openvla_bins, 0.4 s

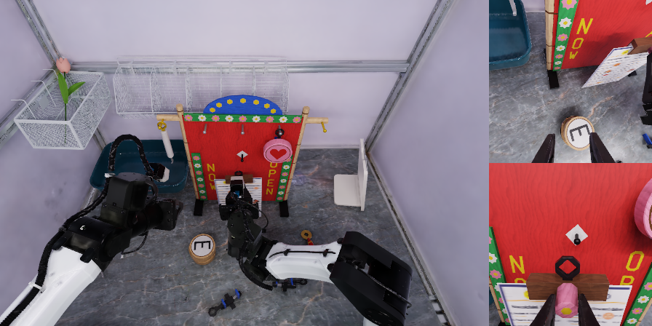R -15 66 729, -3 -75 66, 100 -4 -1, 18. L -183 110 661, 28 -6 96, 96 4 -27, 32. Camera 817, 2 -67 -75

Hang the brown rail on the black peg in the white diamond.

130 124 131 128 130 130 13 128 128 127 128 128 128 92
